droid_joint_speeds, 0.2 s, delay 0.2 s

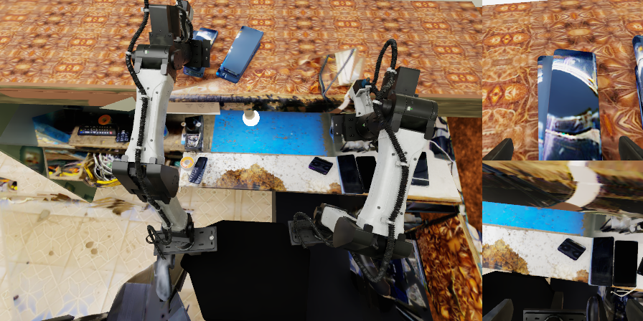R joints -21 64 92 -91 -10 -18, 199 -272 314, 48 1 -88, 1 -100 0, 94. L joints -9 98 119 -54 3 3, 459 146 398, 82 -19 -54, -23 -97 -2, 89. Camera -169 43 875, 47 -2 -88, -7 -100 -1

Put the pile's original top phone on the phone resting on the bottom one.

[0.00, 0.00, 0.00, 0.00, 0.00, 0.00, 0.00, 0.00, 0.02, 0.04, -0.03, 0.03, 0.02, 0.05]
